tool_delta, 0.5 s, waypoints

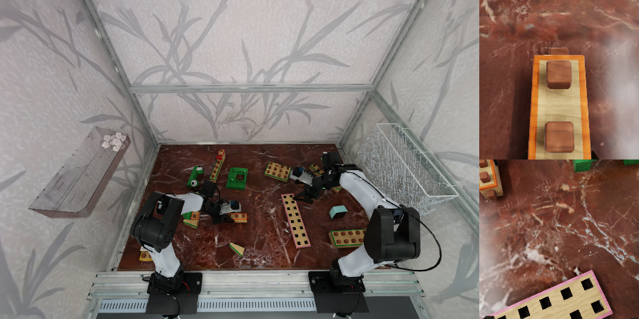R 242 737 441, -64 75 17, 29 3 96, 84. L -40 867 373, 71 71 -3, -1 -3 -100, 31. Camera 886, -1 77 64, 100 1 0

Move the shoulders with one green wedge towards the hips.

R500500500500500500499 L500493499503501501469
